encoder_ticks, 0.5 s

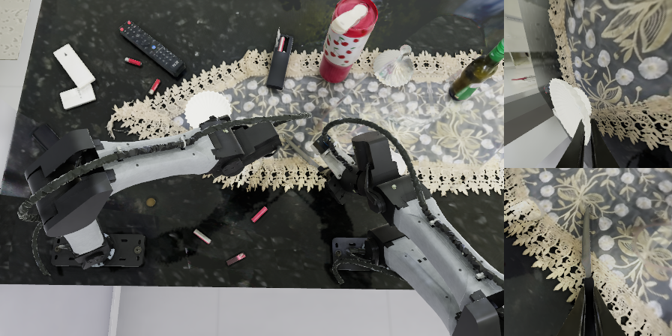R joints 20 48 17 -28 -14 -21, 180 -200 33, 38 40 -83, 71 -71 -1, 12. L joints -62 105 69 -47 -42 10, 262 56 80, 64 23 -74, -68 -27 -68, 10. Camera -73 -24 886, 29 0 -96, 1 -100 1
2277,2598,2241,1733,1891,1813,12,1340,3242,2834,1514,1571,2157,10

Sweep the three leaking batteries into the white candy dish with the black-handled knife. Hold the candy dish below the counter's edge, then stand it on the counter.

2310,2535,2353,1583,1871,1783,0,1169,3110,2704,1448,1562,2053,0
